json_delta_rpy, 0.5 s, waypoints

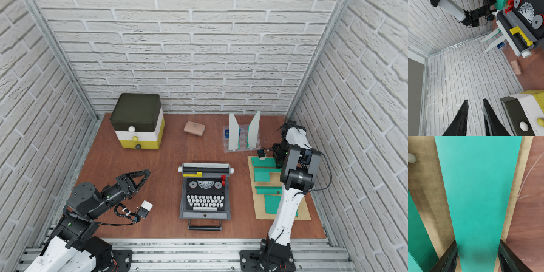R 426 -440 17, 0 -1 -100, 100 -2 1, 52. L 210 131 283, 66 -75 -4, 23 25 -94, 23. Camera -124 -56 905, 63 -1 -78, 0 -100 1

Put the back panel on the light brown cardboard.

{"right": {"position": {"x": -1.4, "y": 0.3, "z": -0.8}, "rotation": {"roll": 0.1, "pitch": 0.4, "yaw": 0.0}, "grip": 0.69}, "left": {"position": {"x": 0.0, "y": 0.1, "z": 0.0}}}
